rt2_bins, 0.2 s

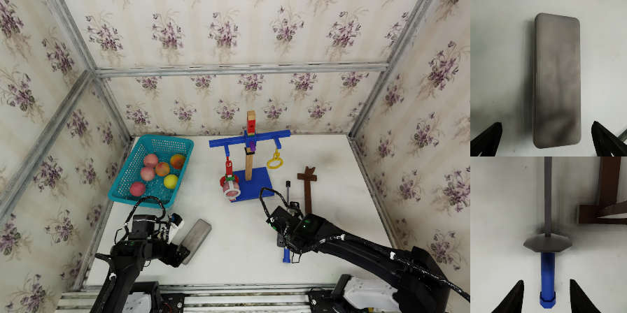R 187 -157 80, 31 -4 -95, -14 -99 0, 45. L 172 239 61, 32 -39 -86, -51 -84 19, 92. Camera -113 27 923, 63 0 -78, -2 -100 -1

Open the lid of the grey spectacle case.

0 128 128 128 128 128 128 130 128 128 128 128 128 128 6
